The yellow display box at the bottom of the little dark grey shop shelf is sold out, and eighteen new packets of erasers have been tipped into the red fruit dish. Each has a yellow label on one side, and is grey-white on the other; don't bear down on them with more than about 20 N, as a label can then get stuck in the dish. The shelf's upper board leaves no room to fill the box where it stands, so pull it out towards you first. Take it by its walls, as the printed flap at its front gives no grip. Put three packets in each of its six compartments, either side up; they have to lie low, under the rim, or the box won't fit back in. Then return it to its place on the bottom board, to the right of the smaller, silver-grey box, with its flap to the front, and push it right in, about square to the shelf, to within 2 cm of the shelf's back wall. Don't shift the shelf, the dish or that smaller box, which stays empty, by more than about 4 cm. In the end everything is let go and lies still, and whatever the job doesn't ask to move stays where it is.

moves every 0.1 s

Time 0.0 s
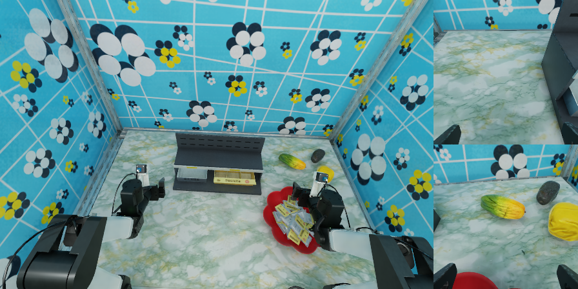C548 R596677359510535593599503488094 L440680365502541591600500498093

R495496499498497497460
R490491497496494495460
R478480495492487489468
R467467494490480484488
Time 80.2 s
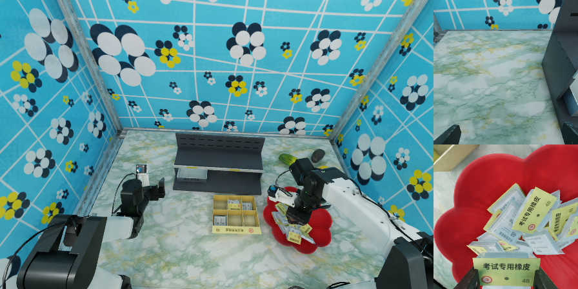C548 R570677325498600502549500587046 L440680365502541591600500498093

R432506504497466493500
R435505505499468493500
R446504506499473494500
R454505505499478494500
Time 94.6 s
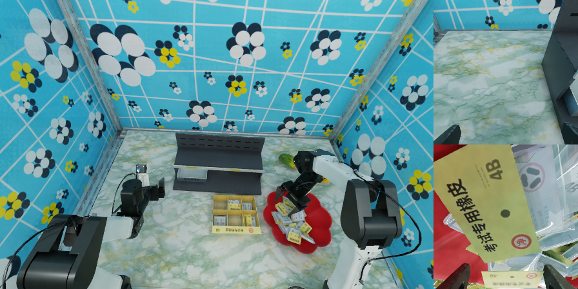C548 R569688338462590477554501416067 L440680365502541591600500498093

R501502494499501499494
R501503494499501499494
R502502495500501499494
R502501496500501499494
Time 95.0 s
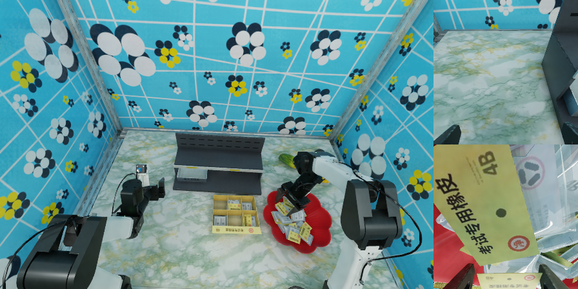C548 R569689338462590477554501416059 L440680365502541591600500498093

R502500497500501499494
R502500498500501499494
R502499500500500499494
R502499501501500500494
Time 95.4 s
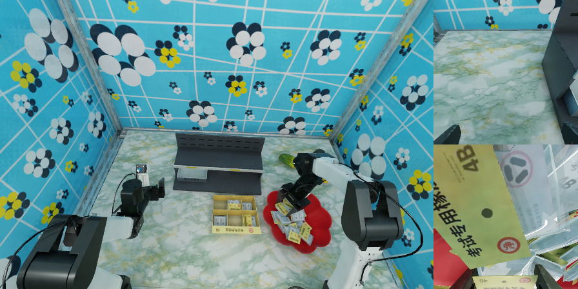C548 R569689337462590476553500415051 L440680365502541591600500498093

R502499501501500500494
R501499501501499500494
R500499501501499500494
R500499501500499500495
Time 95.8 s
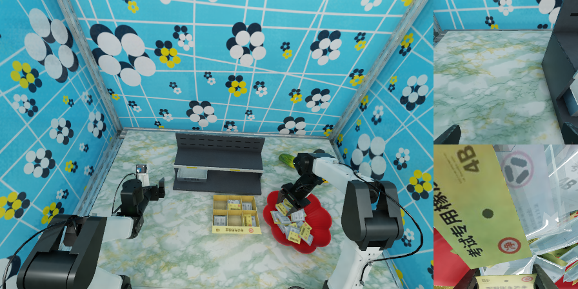C548 R569689337462590476553500415047 L440680365502541591600500498093

R501499501500500500495
R501499501500500500507
R500499501
hold
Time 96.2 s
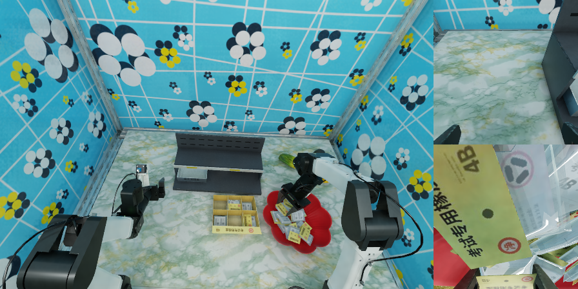C548 R569689337462590476553500415046 L440680365502541591600500498093

hold
R502491502501498500500
R504483504501496500500
R501473504503486501500
R497467502504476501500
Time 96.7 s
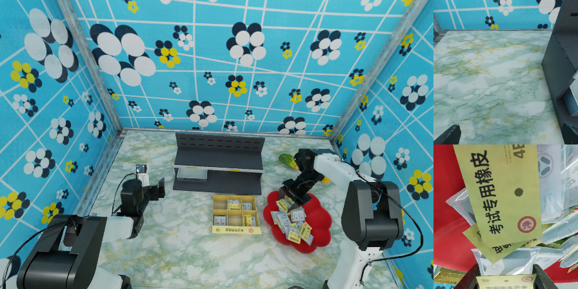C548 R570684340464591478558504419046 L440680365502541591600500498093

R487471497505465502500
R478478492504457502500
R467490489503451501500
R462499490503449501500
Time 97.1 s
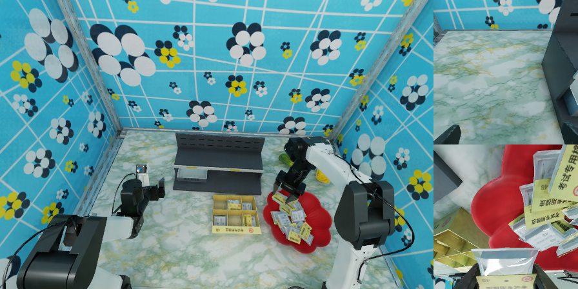C548 R562676341473593475586511450046 L440680365502541591600500498093

R461505492504446501500
R461507495506445501500
R462507498507443501500
R462507499508441501500
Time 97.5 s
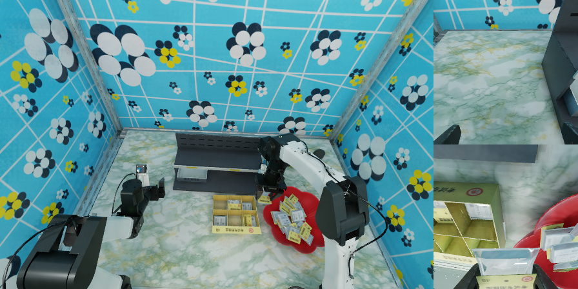C548 R547677341487595472599515505046 L440680365502541591600500498093

R462507500508439501500
R462508499508438501500
R462508500509438501500
R462509501509439501500
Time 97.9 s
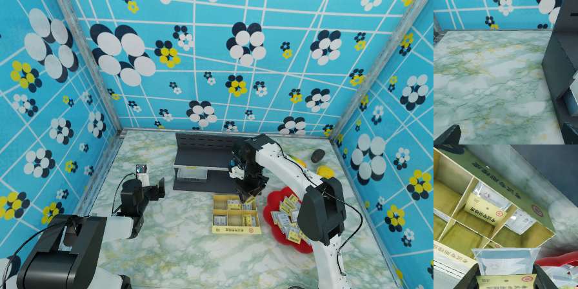C548 R533677341500598480577513562046 L440680365502541591600500498093

R461508503509441500500
R459509506509442501500
R462511506508449500500
R465513506507455500500
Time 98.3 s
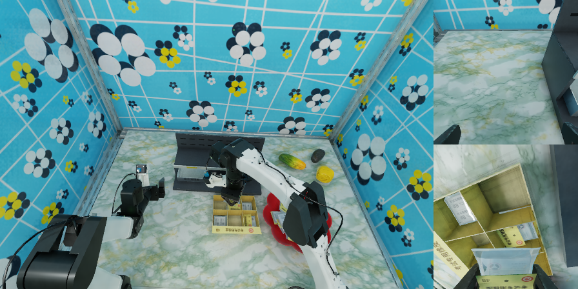C548 R520678341506599491533506594046 L440680365502541591600500498093

R470516506506465500500
R473518507505472500500
R479520506504482500500
R483521506503488500500
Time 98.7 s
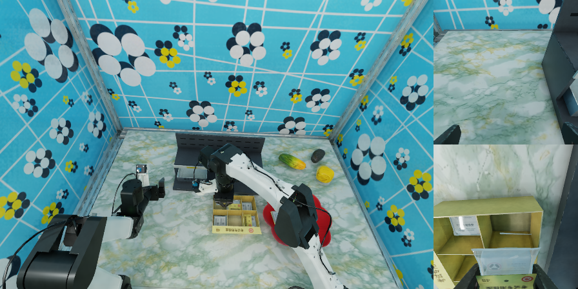C548 R513681342507600498507502600046 L440680365502541591600500498093

R488517504502493500500
R492513503501496500500
R495512501
R496512500
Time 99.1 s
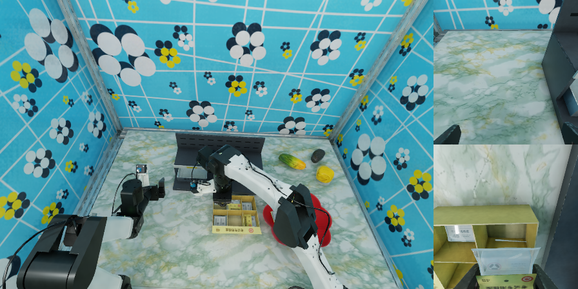C548 R512682344506600500504500600046 L440680365502541591600500498093

R496512499
R497512499
R498511498
R499508499
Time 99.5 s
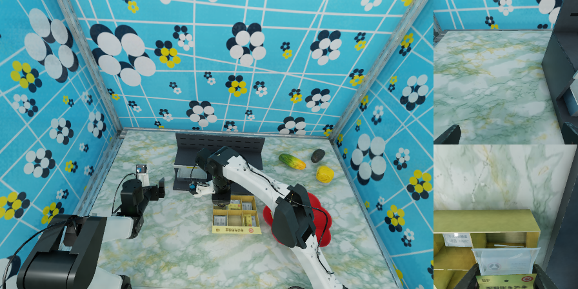C548 R511685344506600500503500600046 L440680365502541591600500498093

R500504499
hold
hold
hold
R501503499
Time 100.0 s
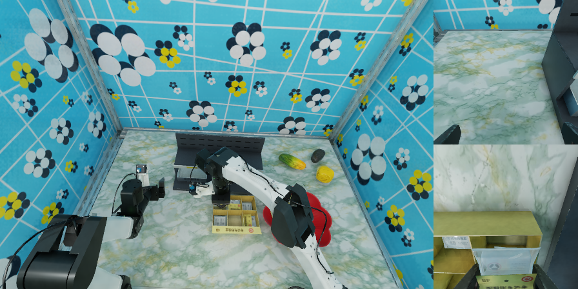C548 R511685344507600500502500600046 L440680365502541591600500498093

R501506499
R500505499
hold
R498498501501501501514
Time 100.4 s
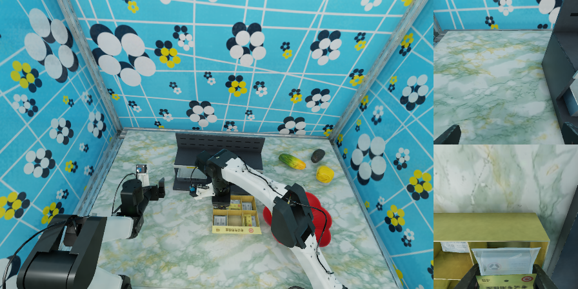C548 R511688343507600499502501600049 L440680365502541591600500498093

R499498501501501500509
R500498500
R500498500
R500498500
